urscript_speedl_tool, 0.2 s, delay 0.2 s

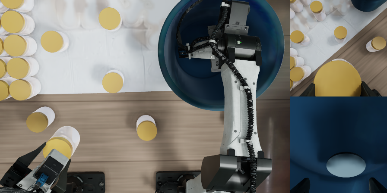R 242 812 -7, 21 98 0, -12 3 99, 74. L -163 545 -219, 35 81 47, 77 3 -63, 54. Camera 855, 3 98 -18, 100 -3 0

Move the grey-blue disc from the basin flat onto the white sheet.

speedl(in_tool([0.005, 0.002, 0.024, 0.01, 0.00, -0.03]), a=5) # right
rq_move(54) # right
speedl(in_tool([0.000, 0.000, 0.000, 0.00, 0.00, 0.00]), a=5) # left
rq_move(140) # left
